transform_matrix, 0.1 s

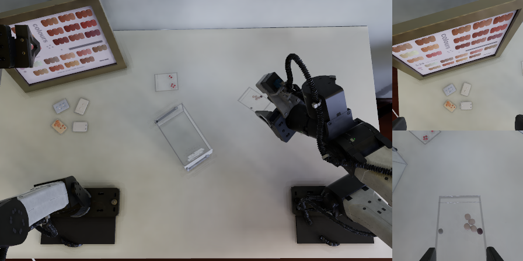R 212 -143 101, 45 54 -71, 75 -66 -4, 43. L 278 350 296, 44 -3 -90, -3 -100 1, 93. Camera 2 0 851, 20 2 -98, -1 -100 -3
right matrix: 0.489 0.750 0.446 0.212 0.516 -0.661 0.545 -0.143 0.703 -0.036 -0.710 0.101; gripper: 0.043
left matrix: 0.899 -0.033 0.438 0.278 -0.024 -0.999 -0.028 0.350 0.438 0.015 -0.899 0.296; gripper: 0.093

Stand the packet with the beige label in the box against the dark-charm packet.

right matrix: 0.729 0.579 0.365 0.179 0.499 -0.815 0.295 -0.117 0.468 -0.033 -0.883 0.137; gripper: 0.036
left matrix: 0.899 -0.033 0.437 0.278 -0.023 -0.999 -0.028 0.350 0.437 0.015 -0.899 0.295; gripper: 0.094
